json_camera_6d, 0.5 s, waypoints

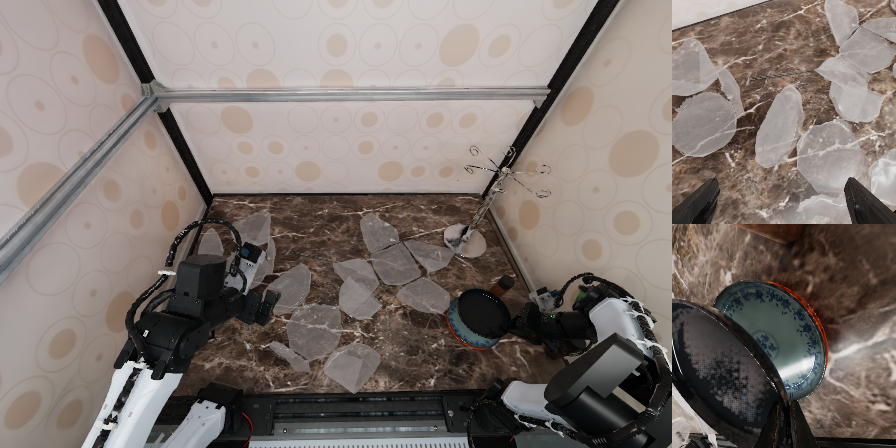R 448 268 699, -37 36 86, 71 70 1, 5. L -172 144 607, 29 -5 96, 91 32 -26, 93. Camera 795, 1 -64 -77
{"right": {"position": [0.448, 0.268, 0.699], "rotation": [0.596, -0.616, 0.515, 0.713, 0.701, 0.013], "gripper": 0.005}, "left": {"position": [-0.172, 0.144, 0.607], "rotation": [0.298, -0.945, -0.135, 0.910, 0.324, -0.260], "gripper": 0.093}}

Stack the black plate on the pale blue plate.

{"right": {"position": [0.445, 0.289, 0.714], "rotation": [0.599, -0.608, 0.521, 0.705, 0.709, 0.015], "gripper": 0.000}, "left": {"position": [-0.172, 0.145, 0.610], "rotation": [0.295, -0.946, -0.136, 0.911, 0.321, -0.259], "gripper": 0.091}}
